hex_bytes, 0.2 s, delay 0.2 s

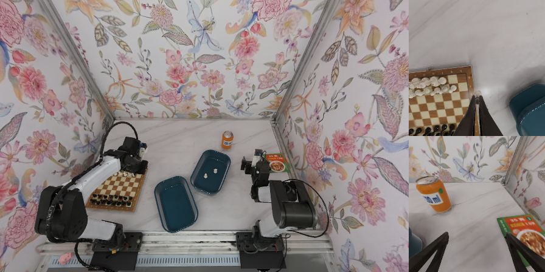R 267 793 490, 10 34 94, 100 -4 -9, 95. L -307 788 425, 6 95 32, 98 0 -19, 7. Camera 882, 1 77 63, 100 -1 0

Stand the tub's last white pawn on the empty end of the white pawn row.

8008008008008008000007C77B38638157E57C3F5F
